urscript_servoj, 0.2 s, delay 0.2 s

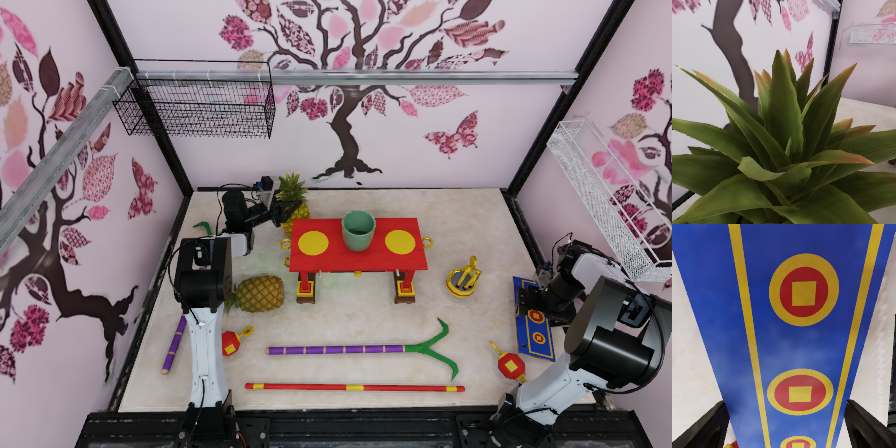R joints -31 99 64 -57 0 -14, 246 -453 49, -4 1 -100, -28 -96 0, 83. L joints 2 136 87 49 59 -2, 580 177 149, 53 -85 0, -84 -53 4, 39. Camera -118 65 880, 63 -1 -77, -1 -100 0
servoj([-0.5456, 1.7308, 1.1153, -1.0011, 0.0013, -0.2502]) # right
rq_move(25) # right
servoj([0.0377, 2.3728, 1.5158, 0.8609, 1.0296, -0.0376]) # left
rq_move(148) # left

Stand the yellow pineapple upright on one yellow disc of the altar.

servoj([-0.5367, 1.7093, 1.1065, -0.9721, -0.0041, -0.2376]) # right
rq_move(140) # right
rq_move(255) # left
